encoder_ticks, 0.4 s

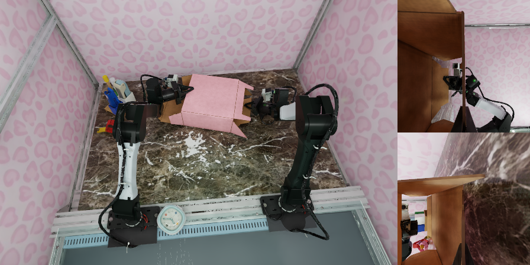R joints -6 119 59 20 -45 46, 479 -234 36, 61 65 -45, -14 -47 -87, 2. L joints -11 143 93 49 65 -89, 536 36 124, 23 -97 0, 1 0 100, 2. Camera -164 39 869, 52 -2 -85, -8 -100 -3
1977,3402,2718,2275,1530,2568,2,1921,3672,3105,2609,2791,1030,2

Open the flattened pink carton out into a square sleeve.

1980,3400,2725,2252,1536,2544,14,1923,3696,3102,2581,2782,1032,0
